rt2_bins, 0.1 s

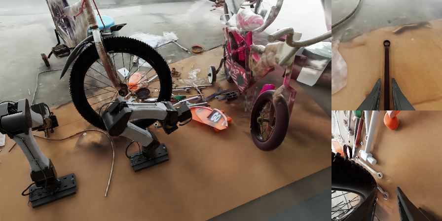R 109 -367 74, 57 -6 -82, -80 -26 -54, 41. L 416 226 8, 68 -1 -74, -1 -100 0, 24. Camera -598 -82 989, 64 -26 -73, -37 -93 0

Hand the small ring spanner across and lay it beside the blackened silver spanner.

0 129 128 128 112 124 147 142 128 128 128 128 128 128 189
